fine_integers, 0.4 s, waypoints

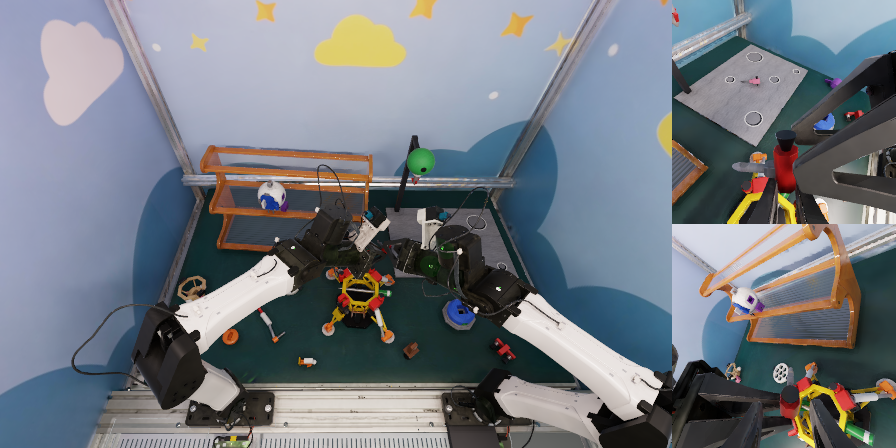R 278 -72 300, 71 55 -44, 23 -77 -60, 34. L 277 -42 275, 34 -80 -49, -87 -47 16, 14. Camera -138 74 882, 64 -2 -77, 0 -100 2
27765,-7154,30003,-22058,760,-10542,3366,27653,-4229,27467,20061,-10689,10332,1432

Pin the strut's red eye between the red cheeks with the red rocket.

28546,-6612,29121,-22340,918,-10392,3370,27690,-4239,27478,20071,-10692,10318,0
